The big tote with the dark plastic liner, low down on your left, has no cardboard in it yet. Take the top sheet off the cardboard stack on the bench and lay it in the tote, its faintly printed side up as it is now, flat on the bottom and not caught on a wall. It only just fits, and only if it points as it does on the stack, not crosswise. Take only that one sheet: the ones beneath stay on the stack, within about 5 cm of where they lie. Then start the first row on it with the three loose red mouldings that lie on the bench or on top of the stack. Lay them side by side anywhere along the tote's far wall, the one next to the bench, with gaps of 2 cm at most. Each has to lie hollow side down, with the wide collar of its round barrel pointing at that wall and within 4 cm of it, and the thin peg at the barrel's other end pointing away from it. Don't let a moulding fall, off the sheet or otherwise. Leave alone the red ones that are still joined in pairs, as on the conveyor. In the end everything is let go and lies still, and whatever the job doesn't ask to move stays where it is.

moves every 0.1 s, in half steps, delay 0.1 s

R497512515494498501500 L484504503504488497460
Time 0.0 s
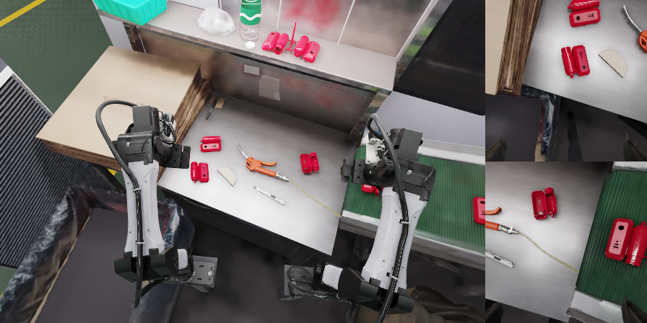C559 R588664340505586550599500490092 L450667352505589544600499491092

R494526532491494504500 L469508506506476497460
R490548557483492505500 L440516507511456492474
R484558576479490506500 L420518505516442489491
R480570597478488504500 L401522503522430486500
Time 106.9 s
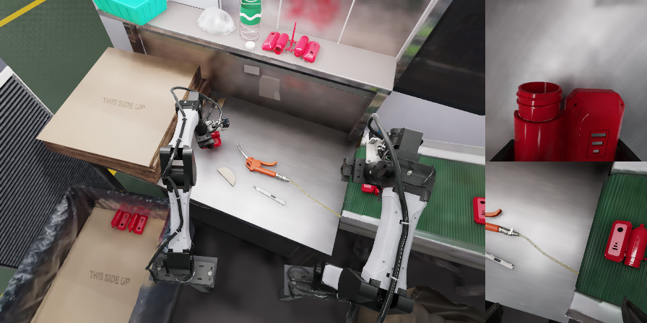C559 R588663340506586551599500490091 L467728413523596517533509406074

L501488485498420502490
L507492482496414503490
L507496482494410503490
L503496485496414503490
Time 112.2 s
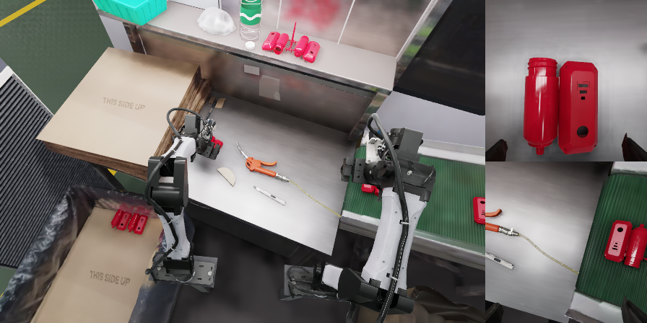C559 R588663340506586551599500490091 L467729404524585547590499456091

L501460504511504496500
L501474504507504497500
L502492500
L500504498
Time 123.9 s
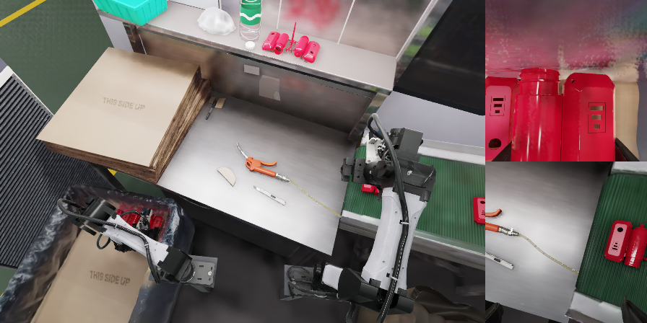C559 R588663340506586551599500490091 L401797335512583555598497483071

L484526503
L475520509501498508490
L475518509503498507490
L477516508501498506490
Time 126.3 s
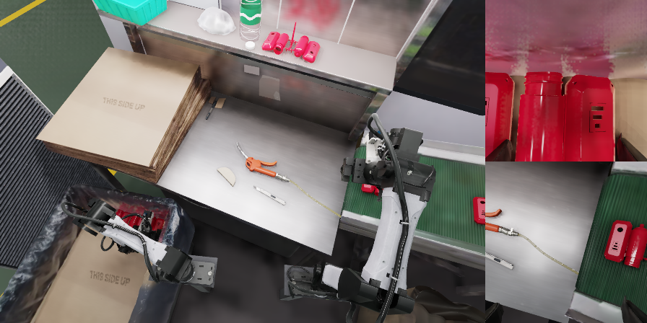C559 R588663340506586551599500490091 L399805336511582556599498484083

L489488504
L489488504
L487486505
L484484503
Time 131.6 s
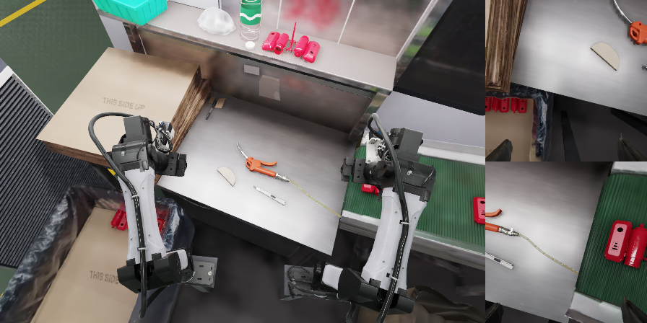C559 R588663340506586551599500490091 L451669349512589544599494486083

L488484521500486512500
L483498516498488511500
L485500515498492509500
L487500515498494509500
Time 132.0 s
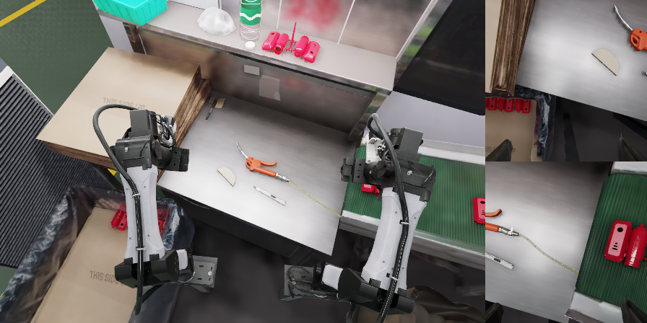C559 R588663340506586551599500490091 L451667350509589546599496488083

L488500514497494507500
L490500512499494506500
L493498507
L497496505
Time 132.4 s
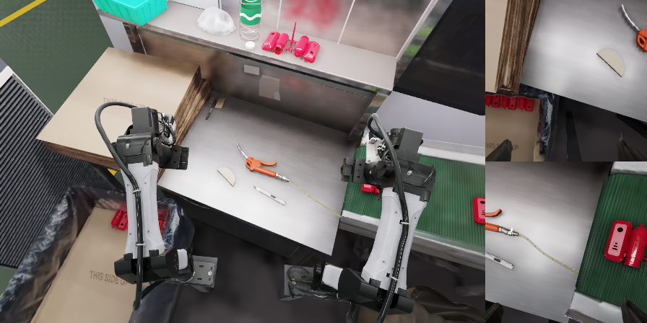C559 R588663340506586551599500490091 L450667351505589544600499491083

L499496504
hold
hold
hold
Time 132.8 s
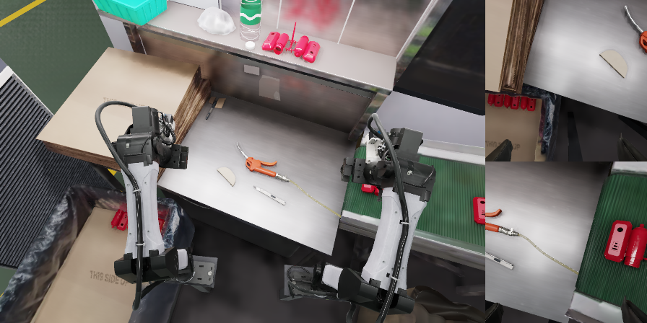C559 R588663340506586551599500490091 L449667352504589545600499492083

hold
hold
hold
hold
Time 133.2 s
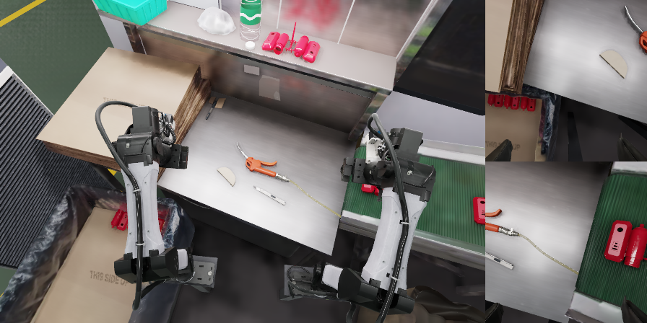C559 R588663340506586551599500490091 L449667352504589545600499492083

hold
hold
hold
hold
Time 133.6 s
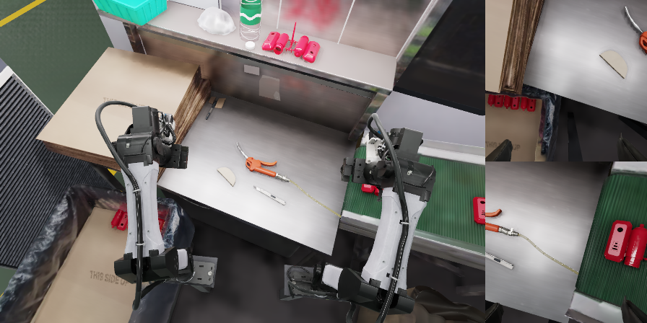C559 R588663340506586551599500490091 L449667352504589545600499492083

hold
hold
hold
hold
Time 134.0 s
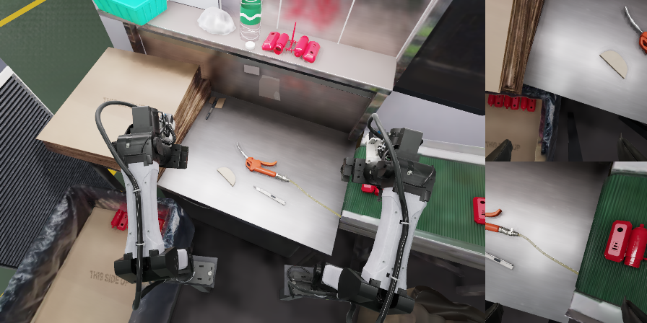C559 R588663340506586551599500490091 L449667352504589545600499492083

done
